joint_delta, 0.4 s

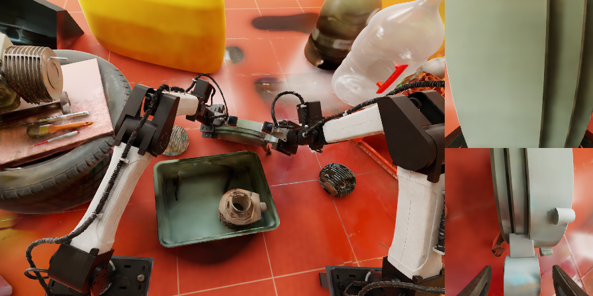R joints 14 138 70 6 -14 -61, 454 -150 117, 40 35 -85, 91 -24 33, 66. L joints -18 166 119 -19 28 81, 525 58 72, 19 -56 -80, -93 15 -33, 88. Camera 33 80 797, 48 -4 -88, 4 -100 6

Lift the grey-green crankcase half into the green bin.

R500500500500500500494 L500499496504500500493
